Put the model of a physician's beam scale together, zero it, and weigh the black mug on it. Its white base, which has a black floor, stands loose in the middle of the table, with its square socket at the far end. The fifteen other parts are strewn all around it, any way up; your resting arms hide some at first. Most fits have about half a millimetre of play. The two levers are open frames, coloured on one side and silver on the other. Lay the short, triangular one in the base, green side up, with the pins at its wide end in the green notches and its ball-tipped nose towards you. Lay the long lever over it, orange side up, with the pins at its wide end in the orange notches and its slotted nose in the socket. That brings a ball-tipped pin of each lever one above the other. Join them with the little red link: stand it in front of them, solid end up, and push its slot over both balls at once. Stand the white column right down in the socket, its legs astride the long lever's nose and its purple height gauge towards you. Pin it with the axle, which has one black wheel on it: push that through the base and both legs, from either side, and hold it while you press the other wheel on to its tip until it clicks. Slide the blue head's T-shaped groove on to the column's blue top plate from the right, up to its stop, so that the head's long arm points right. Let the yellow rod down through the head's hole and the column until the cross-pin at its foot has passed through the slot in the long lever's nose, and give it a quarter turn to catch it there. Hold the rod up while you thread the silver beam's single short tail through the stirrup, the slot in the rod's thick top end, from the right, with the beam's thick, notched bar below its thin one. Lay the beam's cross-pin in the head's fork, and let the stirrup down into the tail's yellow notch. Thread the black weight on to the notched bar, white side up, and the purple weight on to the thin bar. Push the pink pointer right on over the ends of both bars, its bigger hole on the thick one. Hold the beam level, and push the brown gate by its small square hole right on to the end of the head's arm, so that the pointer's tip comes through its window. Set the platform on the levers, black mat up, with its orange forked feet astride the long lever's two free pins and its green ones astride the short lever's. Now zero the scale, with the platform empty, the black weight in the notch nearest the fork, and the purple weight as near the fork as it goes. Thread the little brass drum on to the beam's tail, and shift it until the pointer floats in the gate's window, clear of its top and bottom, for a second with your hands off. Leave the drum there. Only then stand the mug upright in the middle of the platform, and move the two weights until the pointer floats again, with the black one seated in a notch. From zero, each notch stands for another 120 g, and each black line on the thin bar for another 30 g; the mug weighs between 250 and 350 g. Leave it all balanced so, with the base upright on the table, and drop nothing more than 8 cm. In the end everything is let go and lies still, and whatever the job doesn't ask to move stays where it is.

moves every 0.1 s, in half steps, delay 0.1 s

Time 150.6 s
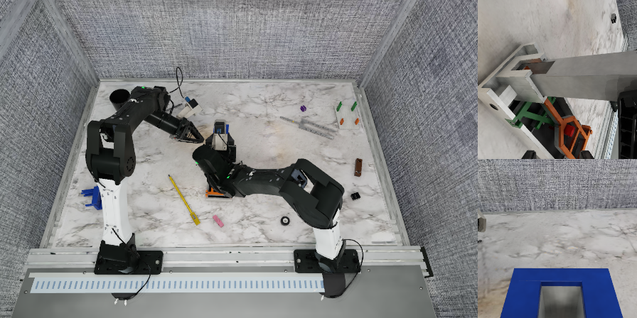C561 R490692384496524597600503504041 L471707387581554478543419459028

R503492434494496487500 L380518606569506541511
R510494434487488473500 L367520619577506546512
R515492443479482461500 L365524623579506549507
R528506455471474445500 L367522626580508551509
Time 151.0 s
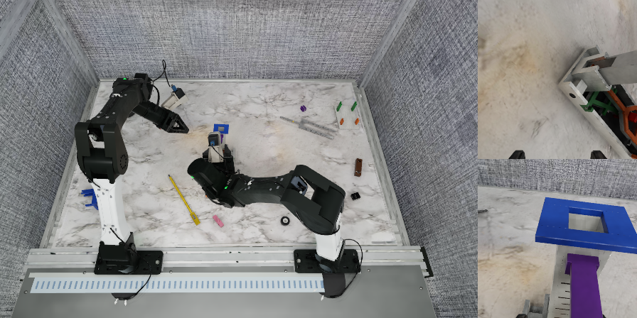C561 R488696374493531595599491510041 L453707401569572497554445436043

R534526457464466433500 L368514631584508548505
R541540452458460424505 L368504631583506547500
R545548445455456422505 L367500626580506546500
R553546438451454424500 L388500603567504540500
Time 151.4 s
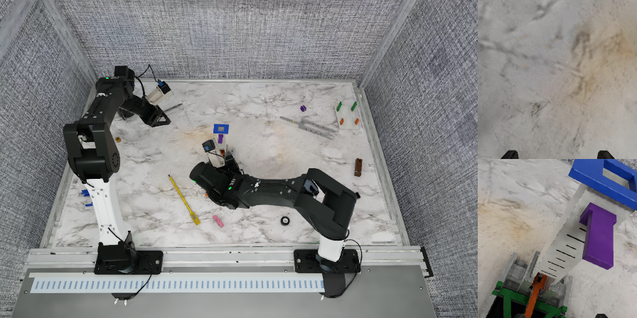C561 R492701368492548587589464528045 L434708417553582522560483421050

R558544432450452425500 L409500580552502533500
R568538425446452428500 L444492557537502521500
R575536421444450429500 L468484542528500513500
R584532412441450431505 L480482532520500509500
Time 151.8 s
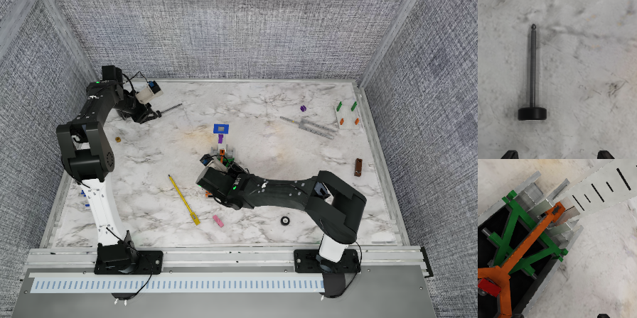C561 R498709359495570571562446557046 L423710425542582538559508419050

R594528406439450432505 L485484524515498505500
R602520401436450434500 L487482520512498504500
R608514395433450436500 L489482519511498502500
R615504387429450438500 L488484515508498502500
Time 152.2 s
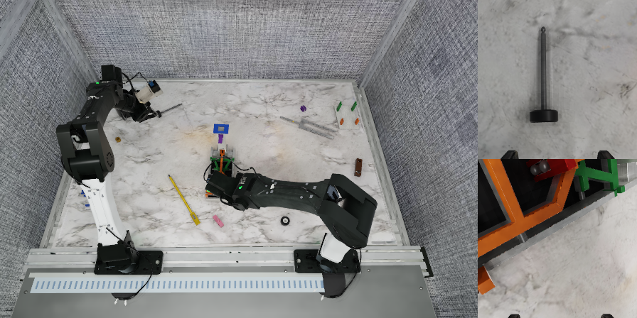C561 R509714346506587549528451583050 L422709427541582541558512419050

R621496381426452441500 L490486511507498503500
R623484378424454445500 L493488507
R622474379424458449500 L497488507
R606470396435466461500 L500488504
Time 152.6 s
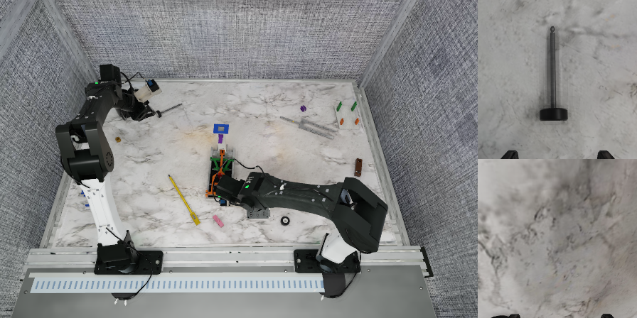C561 R522715332522595523496477597050 L421709428539581543558514420050

R593470412444472469500 L502490503
R567474438462484477500 L501490502
R547480458473490484500 L501490502
R532484472484496489500 L501494502
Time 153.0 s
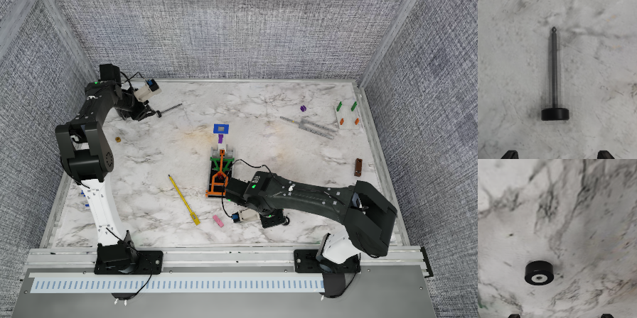C561 R532713322532595506482499598050 L421708428539581544558515420050

R526484478487498491500
R524486482490500492500
R524486482491500494500
R521486484492502495500
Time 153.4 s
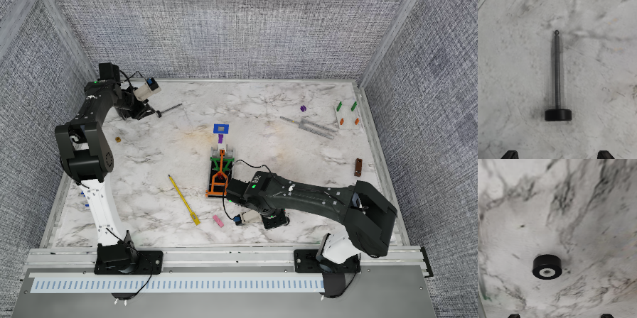C561 R533713321534594504480503598050 L421707429539581544558516420050

R517488489495502496500
R510494493
R505498497
hold
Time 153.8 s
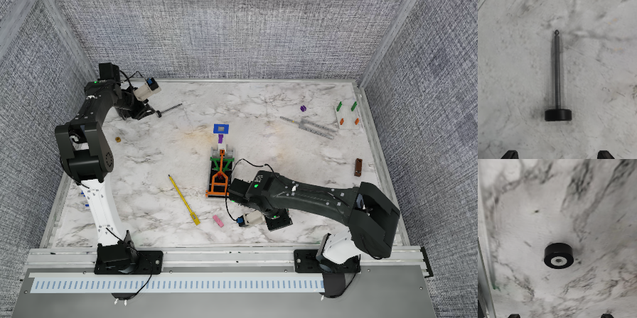C561 R535711319536593501481506598050 L421707429539581544558516420050

hold
hold
hold
R497500502
R497500502
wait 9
R504526507499498503500
R509550511500496504500
R511552510
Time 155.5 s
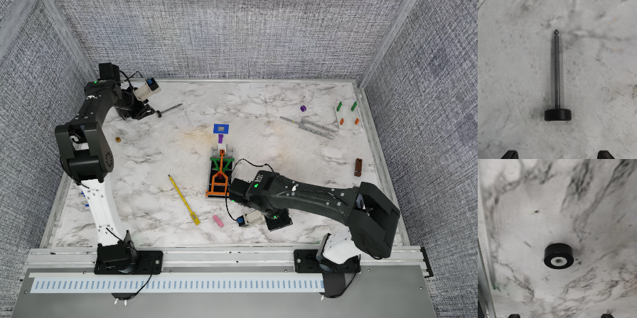C561 R536712319535594501481506598050 L421707428539581544558516420050

R516550506
R512544507
R514536503
R514530503499496498500
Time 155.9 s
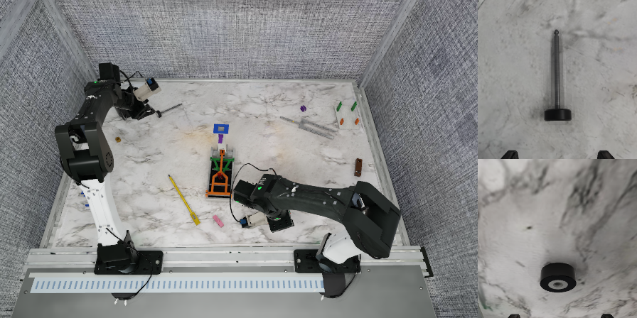C561 R538719320534594501481506598050 L421707428539581544558516420050

R514528503
R513522501
R513518499497498495500
R509512499
